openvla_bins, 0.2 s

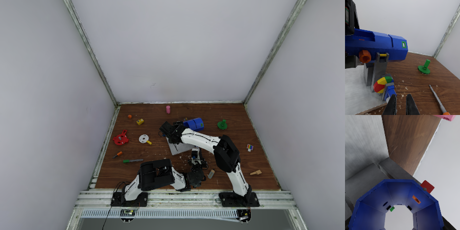R 66 94 929, 30 -19 94, -22 -97 -13, 84. L 158 212 826, 22 -75 62, 94 -2 -35, 15. Camera 910, -2 -64 -77

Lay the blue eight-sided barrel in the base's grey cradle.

128 129 129 128 128 128 192 128 128 128 128 128 128 38
